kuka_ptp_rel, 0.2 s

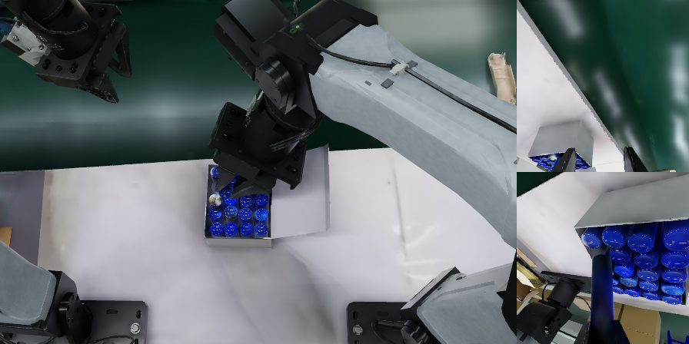R joints 40 88 65 -62 -33 57, 156 19 124, -29 46 -84, -33 -87 -37, 17. L joints -4 99 82 -77 15 -77, 290 163 129, -9 -25 -96, 95 -30 -1, 38. Camera -21 -26 685, 33 2 -94, 1 -100 -2

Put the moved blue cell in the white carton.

R: PTP_REL {A1 0.07, A2 0.91, A3 0.00, A4 0.53, A5 0.05, A6 -0.09}
R: GRIP(3.0)
L: GRIP(38.4)
